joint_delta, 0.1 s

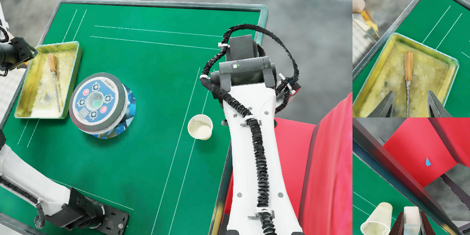R joints 18 105 88 -72 2 58, 329 -131 389, 2 -3 -100, -65 -76 1, 20. L joints 44 121 106 -41 4 5, 400 596 416, 45 34 -83, 61 -79 1, 45. Camera 173 -168 956, 22 34 -91, 29 -92 -27

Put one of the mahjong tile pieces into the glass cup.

R610542593434484639495 L500500500500500500499
